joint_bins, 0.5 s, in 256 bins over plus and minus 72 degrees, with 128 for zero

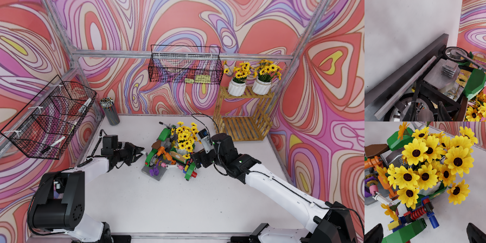R joints 35 75 57 -20 0 0, 325 -82 199, 65 45 -62, 57 -82 0, 93. L joints 1 90 45 2 38 -71, 387 213 98, 58 -60 -55, 51 -25 82, 22. Camera -90 15 818, 70 -1 -72, 0 -100 2

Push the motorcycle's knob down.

128 128 128 128 128 128 255 128 128 128 129 127 127 31
